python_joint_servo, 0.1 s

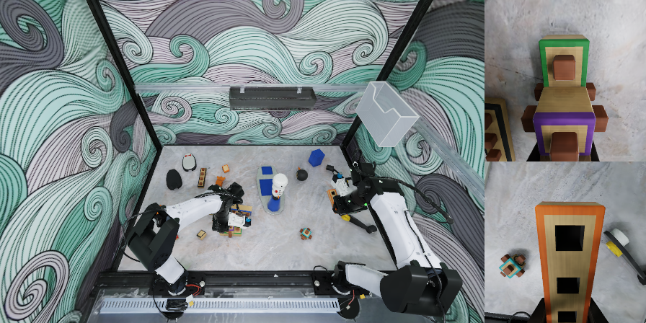R joints -5 68 64 -73 -3 -15, 227 -316 168, 24 4 -97, 17 -99 0, 30. L joints -39 92 59 -59 -3 54, 200 148 54, 2 6 -100, -100 5 -1, 31. Camera -138 68 869, 66 -1 -75, 0 -100 0
right.servo_j([-0.089, 1.195, 1.121, -1.268, -0.057, -0.264])
right.gripper.move(0.030)
left.servo_j([-0.678, 1.597, 1.023, -1.026, -0.052, 0.936])
left.gripper.move(0.031)

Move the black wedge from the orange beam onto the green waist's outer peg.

right.gripper.move(0.000)
left.servo_j([-0.683, 1.617, 1.013, -1.011, -0.059, 0.934])
left.gripper.move(0.000)
